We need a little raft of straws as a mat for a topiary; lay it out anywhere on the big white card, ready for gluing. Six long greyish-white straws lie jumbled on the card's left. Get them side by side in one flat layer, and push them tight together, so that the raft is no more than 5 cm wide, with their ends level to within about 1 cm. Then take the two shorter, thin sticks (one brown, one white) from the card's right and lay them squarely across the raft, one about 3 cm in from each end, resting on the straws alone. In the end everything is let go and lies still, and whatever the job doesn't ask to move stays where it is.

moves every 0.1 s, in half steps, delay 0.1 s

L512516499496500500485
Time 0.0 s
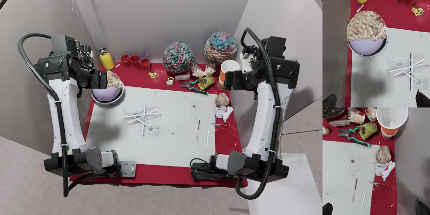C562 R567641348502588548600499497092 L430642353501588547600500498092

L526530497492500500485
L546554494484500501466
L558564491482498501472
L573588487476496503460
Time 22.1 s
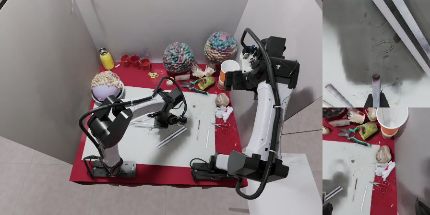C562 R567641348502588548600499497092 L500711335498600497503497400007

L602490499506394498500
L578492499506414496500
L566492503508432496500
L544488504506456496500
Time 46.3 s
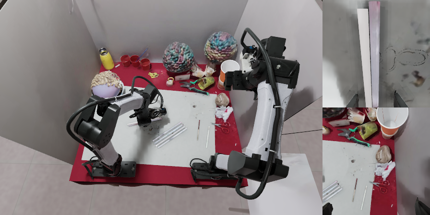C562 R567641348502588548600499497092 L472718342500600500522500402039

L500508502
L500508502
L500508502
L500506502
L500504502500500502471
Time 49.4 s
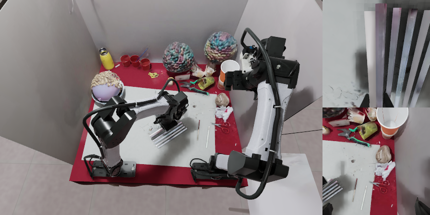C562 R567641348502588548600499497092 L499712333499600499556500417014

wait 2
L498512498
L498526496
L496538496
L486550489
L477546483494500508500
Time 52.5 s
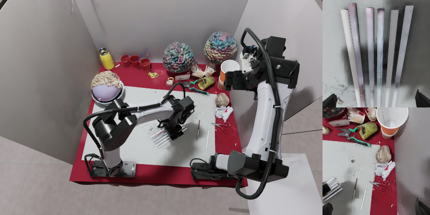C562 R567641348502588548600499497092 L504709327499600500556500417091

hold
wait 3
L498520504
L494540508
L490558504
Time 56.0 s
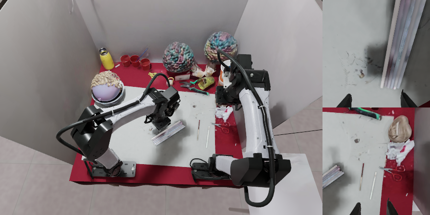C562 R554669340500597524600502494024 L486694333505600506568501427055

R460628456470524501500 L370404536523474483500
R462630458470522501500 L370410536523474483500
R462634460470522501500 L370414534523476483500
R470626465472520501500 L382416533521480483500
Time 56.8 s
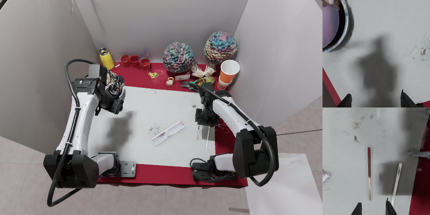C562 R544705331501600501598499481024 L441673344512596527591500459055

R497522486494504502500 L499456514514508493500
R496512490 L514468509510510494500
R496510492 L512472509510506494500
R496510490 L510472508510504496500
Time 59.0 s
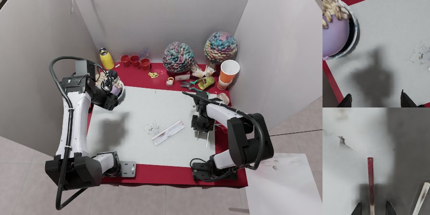C562 R542718330500600498598499479024 L441667346517593533590499456056

R500508498
R500508498
R500508498
R500508498
R500508498500498498476
R500508498500498498476
R498508494498498500494
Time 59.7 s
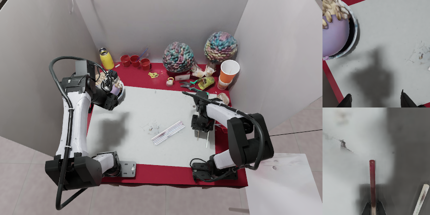C562 R542719331501600500598499479003 L441667346517593533590499456056

R498506494
R498506494
R500506494
R500492494
R500480494
R486460493498492500498
R472440499502486502498
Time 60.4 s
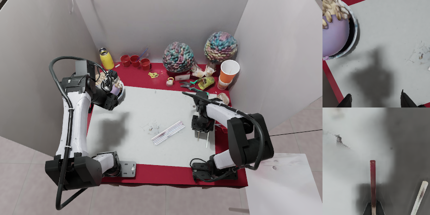C562 R542718328502600496598497480003 L441667346517593533590499456056

R432438505510470504498
R400442508516458507498
R376458494512446507498
R368466486510444504498
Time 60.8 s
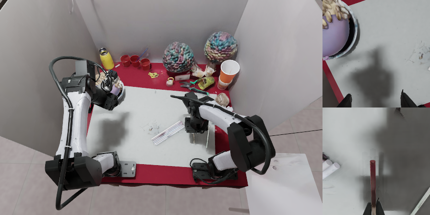C562 R531712325503600495600497501003 L441667346517593533590499456056

R363476482508442504498
R361486476504442502498
R377492480502448504498
R391494485504456504498
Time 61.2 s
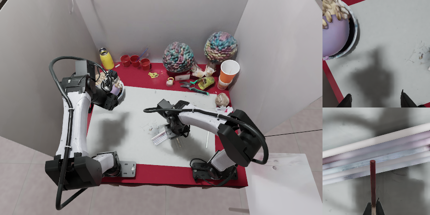C562 R507711318503600497592498539003 L441667346517593533590499456056

R416496492504466504498
R430496499504470506498
R456492508504482506498
R469488511506490506498
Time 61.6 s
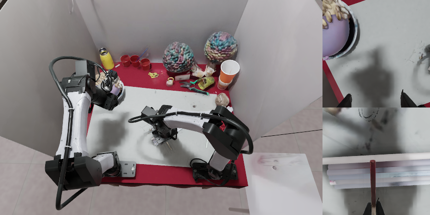C562 R498713315504600496586498552003 L441667346517593533590499456056

R477486513506494506498
R479486513506494506498
R481486513504496504498
R481486513504496504498
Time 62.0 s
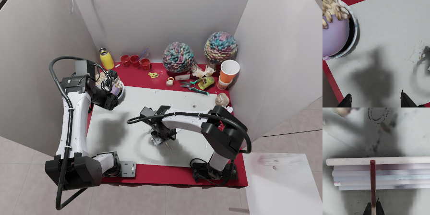C562 R497713315503600497585499553003 L441667346517593533590499456056

R485488511504496504498
R494494506
hold
hold
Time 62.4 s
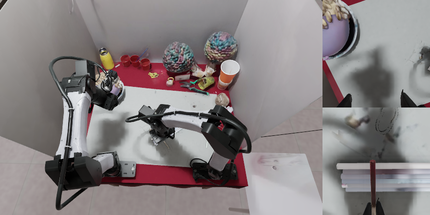C562 R495712316502600498584500555003 L441667346517593533590499456056

hold
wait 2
R488512507
R473526513
R477528511
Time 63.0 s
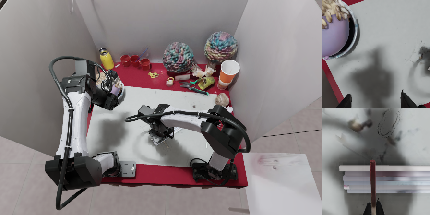C562 R493712317501600498583500555003 L441667346517593533590499456056

R490522506
R496510504
R498506502
R500504502
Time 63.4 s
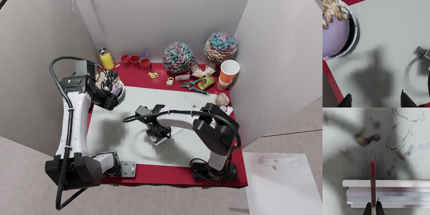C562 R491715318502600498583500556003 L441667346517593533590499456056

hold
R500502502502504500516
R500500502502504500516
R502486500500502500511
R502472500
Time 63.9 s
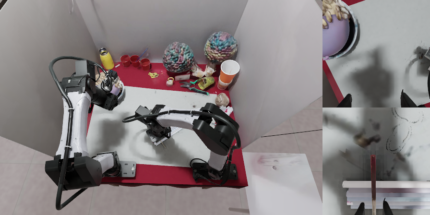C562 R491715318502600499583499556018 L441667346517593533590499456056

R512456501500506500500
R518446505502510502500
R548448508504524506500
R569452513508534508500
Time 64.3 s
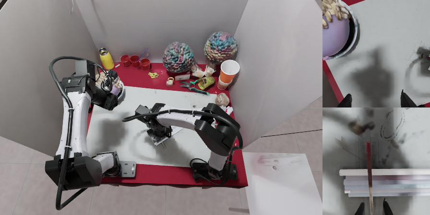C562 R494712317505600497584498554018 L441667346517593533590499456056

R608468509506546506506
R634486500500552500506
R650494497498558498500
R656496497498562500500
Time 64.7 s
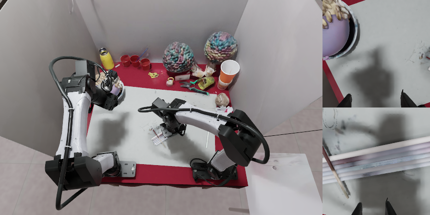C562 R509706320501600499594499533023 L441667346517593533590499456056

R656500495500562500500
R654506493500560500500
R637510490498550500500
R619512487498538500500
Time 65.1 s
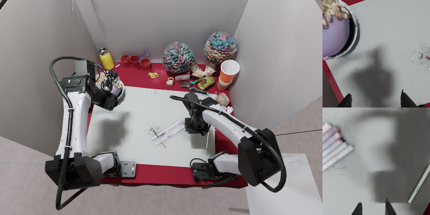C562 R538706323501600499599499489023 L441667346517593533590499456056

R587516484498524500500
R565516483498516500500
R537514484498506500500
R517510487
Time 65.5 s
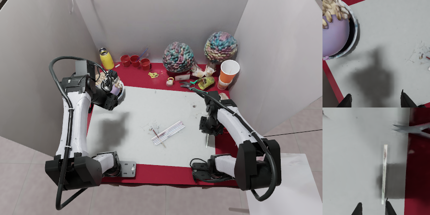C562 R549707322501600498597499476023 L441667346517593533590499456056

R507508484
R505506484
R505506484
R505506484
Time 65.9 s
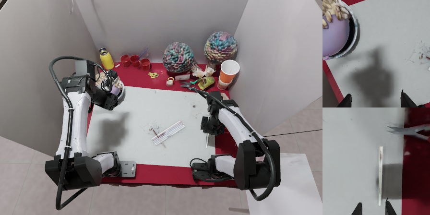C562 R550707322501600498597499476023 L441667346517593533590499456056

R502504490
R502502494
hold
hold
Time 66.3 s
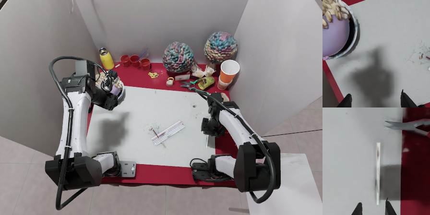C562 R551708321501600498597499476023 L441667346517593533590499456056

hold
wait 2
R504524500
R510546500
R510556496
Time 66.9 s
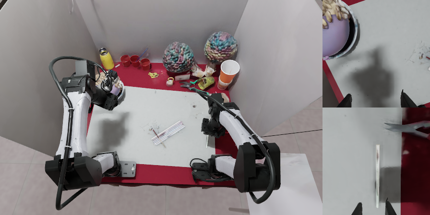C562 R552711322500600501597500475023 L441667346517593533590499456056

R506556492492498502500
R502540492492498502500
R498524492494498502500
R498514496
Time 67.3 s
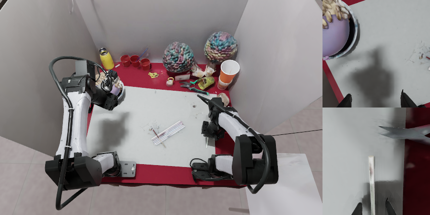C562 R553717321500600499597499476023 L441667346517593533590499456056

R496512498
R496510498
R496508496
R496508496
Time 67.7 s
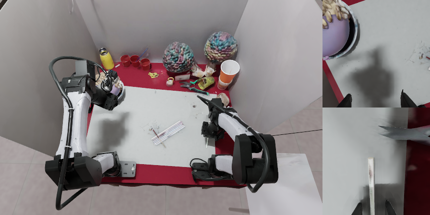C562 R553718321500600500597499476023 L441667346517593533590499456056

R496506496
R496506498496500502476
R498504498496500500476
R496504496496500500494
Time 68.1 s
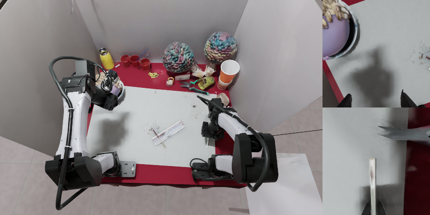C562 R553718321501600499597499476005 L441667346517593533590499456056

R496504496
R496504496
R496504496
R498490496
R498478496
R484456505500492502498
R469438523504482502498
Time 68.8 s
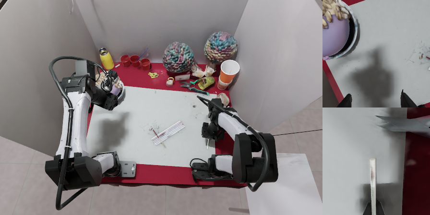C562 R553717318501600493597497477004 L441667346517593533590499456056

R432438551512460503498
R401448564514440505498
R375466563510424504498
R363480558504416502498
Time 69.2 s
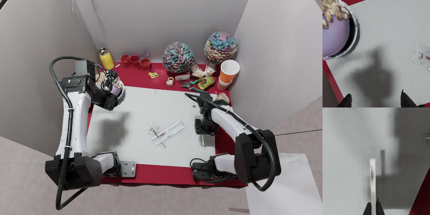C562 R542711324502600497600498501004 L441667346517593533590499456056

R374488550504422502498
R386492549506430504498
R414496540506446504498
R430500535506456504498
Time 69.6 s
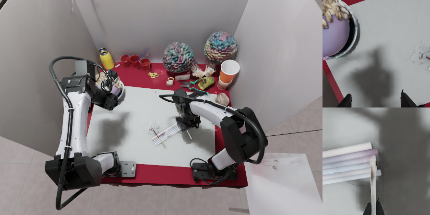C562 R522712330503600496590499544004 L441667346517593533590499456056

R457496524506472504498
R471492519506484504498
R481486517506492504498
R481486517506494504498
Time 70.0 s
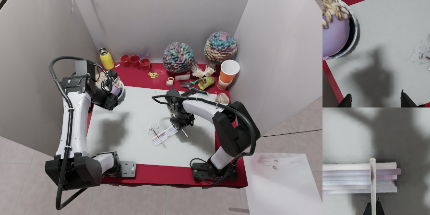C562 R519713331504600496585499553004 L441667346517593533590499456056

R481486517506496504498
R481486517506496504498
R487490511
R494496506
